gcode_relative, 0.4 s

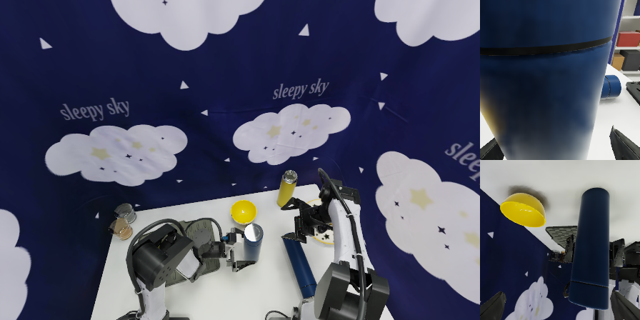R 273 -192 216, 17 68 -71, -98 9 -15, 92. L 226 -75 109, 6 -100 -7, -100 -6 -2, 92. Camera -59 -38 865, 70 0 -72, 0 -100 0

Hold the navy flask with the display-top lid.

T2 G91 G1 X0.1 Y0.2 Z-0.5 A0.0 B-0.1 C-0.2 S91.8
